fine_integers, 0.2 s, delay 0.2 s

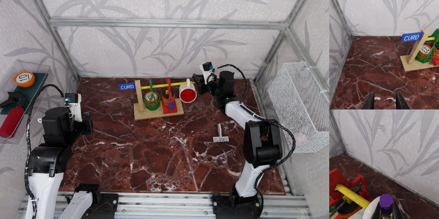R 528 -136 246, 75 63 -20, 64 -77 -2, 14. L 246 302 334, 87 0 -49, 0 -100 0, 28. Camera -146 6 945, 57 0 -82, 2 -100 1
52783,-13601,24635,-20154,-7106,-16427,1402,24600,30237,33366,-27078,-81,-15927,2770

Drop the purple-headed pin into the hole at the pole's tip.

53059,-13563,23162,-20391,-7021,-16109,0,24598,30244,33369,-27079,-84,-15922,2840
